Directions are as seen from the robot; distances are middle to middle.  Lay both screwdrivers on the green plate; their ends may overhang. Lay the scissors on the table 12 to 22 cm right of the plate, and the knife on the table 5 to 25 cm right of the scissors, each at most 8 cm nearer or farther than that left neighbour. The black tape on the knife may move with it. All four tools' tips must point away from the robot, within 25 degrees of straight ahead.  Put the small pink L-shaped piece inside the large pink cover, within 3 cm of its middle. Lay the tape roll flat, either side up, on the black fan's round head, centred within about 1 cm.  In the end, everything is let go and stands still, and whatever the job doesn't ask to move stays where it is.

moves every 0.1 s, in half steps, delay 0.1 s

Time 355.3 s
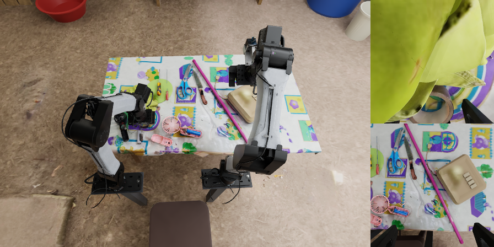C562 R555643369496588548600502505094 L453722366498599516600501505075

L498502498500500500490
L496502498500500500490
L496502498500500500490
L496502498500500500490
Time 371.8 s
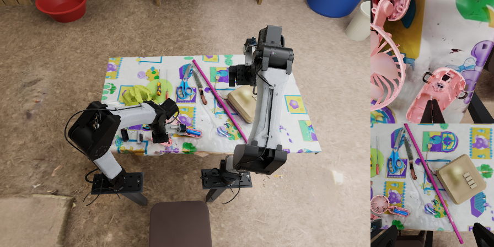C562 R555643369496588548600502505094 L476719342503600502516501401003

L502508502
L502504502
L500502500498498498514
L500502500498498498510
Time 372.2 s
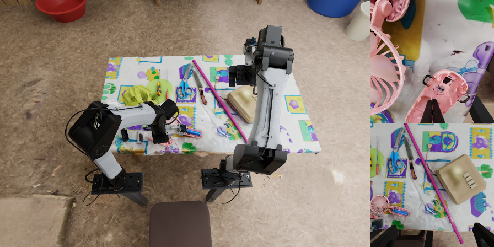C562 R555643369496588548600502505094 L476720342503600502516502401005

L500502500498498498507
hold
hold
hold
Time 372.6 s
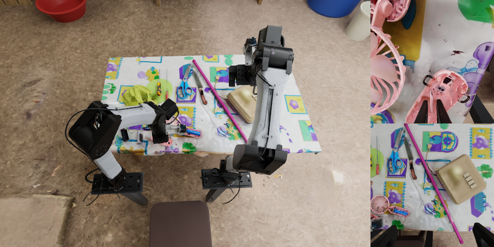C562 R555643369496588548600502505094 L476720342504600502516501401013

L500478500
L500456498
L498406500504488498506
L498360506510476493506
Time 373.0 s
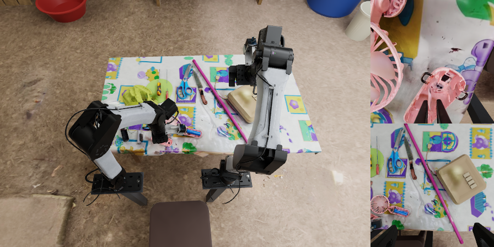C562 R555643369496588548600502505094 L476717342503600500517500402015

L481326511517450487518
L458320509519428485514
L420336507515412487521
L399348511513406487515
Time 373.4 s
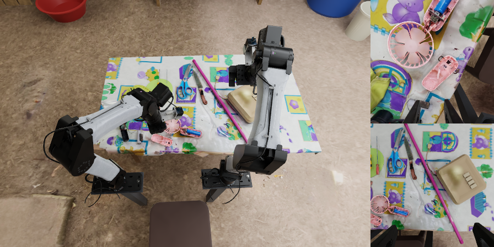C562 R555643369496588548600502505094 L474690346513598515545508411038

L375368520513406487521
L363380525515410487514
L358390528517416487520
L362394529519420487513
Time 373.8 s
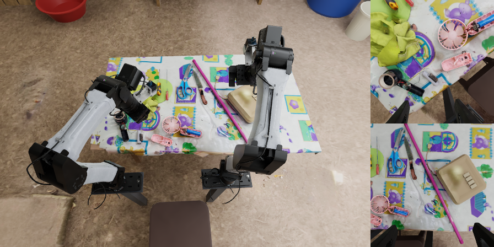C562 R555643369496588548600502505094 L452671353510595529583508445065

L366394533519424487519
L372394533521428485513
L392406531519438485515
L410424526515446485509
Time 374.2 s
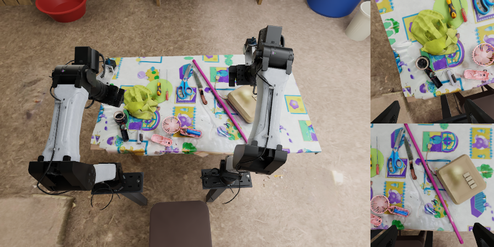C562 R555643369496588548600502505094 L428655360501591542599506486087

L441444518511462487508
L459456513509472491500
L482468505508484493500
L494476502508492497500
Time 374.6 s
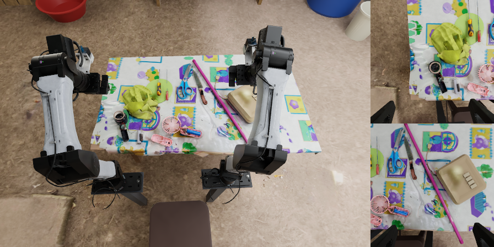C562 R555643369496588548600502505094 L420649363498590544600501503094

L500482500506496500500
L500482500506496500500
L500482500506496500500
L500482500506498502500
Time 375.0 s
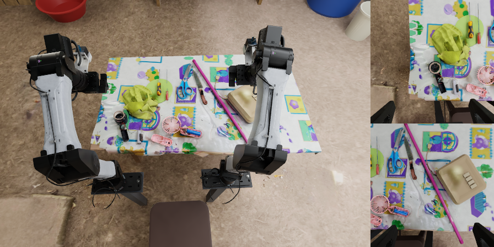C562 R555643369496588548600502505094 L420649363498590544600500504094

L498482502506498502500
L498482502506498502500
L498482502506498502500
L498482502506498502500
L498482502506498502500
L498484502506498502500
